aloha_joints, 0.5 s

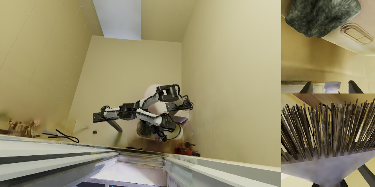R joints 69 133 105 -70 10 48, 172 67 28, 11 -19 -98, 37 -90 21, 21. L joints -87 116 64 -53 -35 61, 113 33 12, 57 24 -79, -45 89 -5, 44. Camera 296 -63 1189, -36 5 -93, 15 99 0
[-1.516, 2.024, 1.122, -0.922, -0.617, 1.067, 0.47, 1.208, 2.321, 1.841, -1.226, 0.167, 0.829, 0.22]

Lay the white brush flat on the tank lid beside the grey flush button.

[-1.507, 2.027, 1.087, -0.883, -0.651, 1.094, 0.47, 1.208, 2.321, 1.841, -1.226, 0.167, 0.828, 0.00]
